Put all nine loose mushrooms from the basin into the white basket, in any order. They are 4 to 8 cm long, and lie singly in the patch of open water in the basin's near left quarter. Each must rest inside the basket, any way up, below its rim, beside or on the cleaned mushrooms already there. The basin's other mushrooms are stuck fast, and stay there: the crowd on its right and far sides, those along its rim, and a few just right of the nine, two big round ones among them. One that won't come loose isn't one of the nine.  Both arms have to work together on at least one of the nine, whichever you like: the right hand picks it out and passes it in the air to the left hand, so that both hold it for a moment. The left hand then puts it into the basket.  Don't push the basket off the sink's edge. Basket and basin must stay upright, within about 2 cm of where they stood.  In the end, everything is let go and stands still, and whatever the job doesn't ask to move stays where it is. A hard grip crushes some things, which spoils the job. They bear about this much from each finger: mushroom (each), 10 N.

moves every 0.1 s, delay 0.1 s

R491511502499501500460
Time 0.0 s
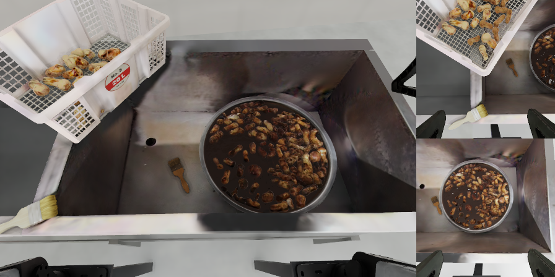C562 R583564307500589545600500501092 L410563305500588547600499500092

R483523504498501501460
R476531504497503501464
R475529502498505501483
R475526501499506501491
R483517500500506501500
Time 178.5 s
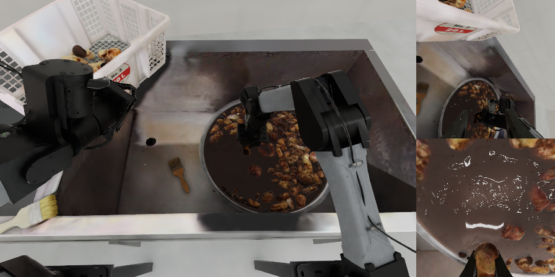C562 R537684338493599491599507491017 L458595327517552583558426535043

R473445510503503512500 L513501486507499498500
R470442514504504514500 L512502487507498498500
R468439511502504514500 L515502487509498497500
R464434511501505516500 L520507483509500498500
R467440517505504514500 L512506488505498499500
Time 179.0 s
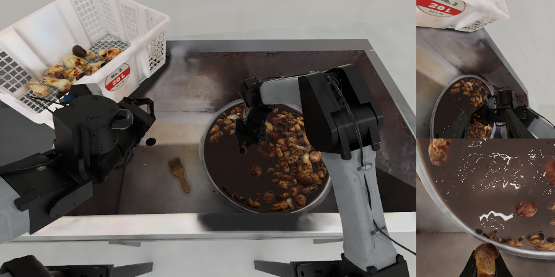C562 R531673334483597483598514484017 L467599321522543588557422524043

R465438518505504515500 L512510489504498500500
R464436513503505515500 L516510489506498499500
R461431511502505516500 L521516486506499499500
R466439513504504514500 L512513490504498500500
R465437514504504515500 L511513492504498500500
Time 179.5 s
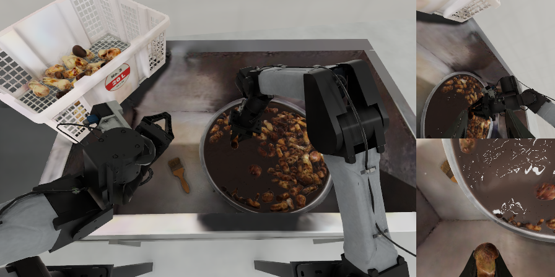C562 R522661333471593479594524476017 L476604316525536590557419516043

R464436510503504515500 L516511493506498498500
R460431508501505516500 L522517491505499499500
R465438510504504514500 L514515492503498501500
R464436510504504514500 L513513498503498501500
R465435508503504514500 L515510503504498499500
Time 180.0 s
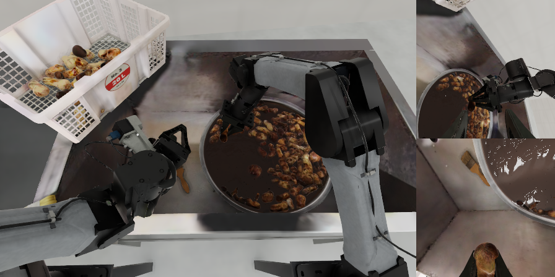C562 R513650333461589476590531469017 L484610314527530591556418510043

R464434507503503514500 L518513504504499500500
R466437506504503514500 L519508504504500500500
R474446506505502512500 L515498504504500499500
R477448506505502510500 L513493507504499498500
R479448506505501510500 L512491509503499498500
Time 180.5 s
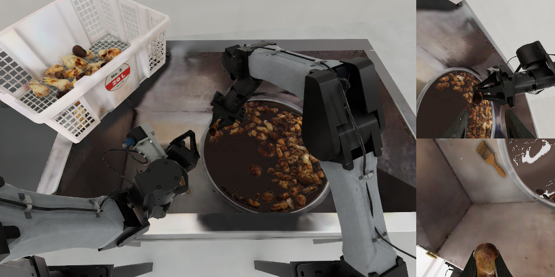C562 R505642333453585474586536463017 L488618315527528592557418508043

R478448506505501510500 L513492511503499498500
R480451505505500509500 L511492510503499498500
R482454505505500509500 L510493509
R483457505506500509500 L510492508
R484459503505500508500 L510492509502500498500
